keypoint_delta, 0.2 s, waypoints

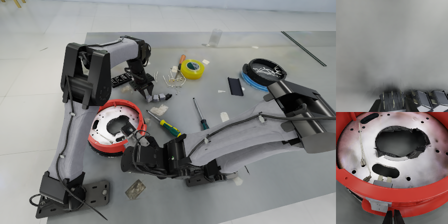R -75 497 193, -54 65 54, 69 -2 72, 4. L -53 528 468, 27 95 -12, 80 -15 58, 27. Camera 555, 8 81 58, 100 -9 0

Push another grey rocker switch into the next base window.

R490495499499501496492502491 L495484503490502491507498503
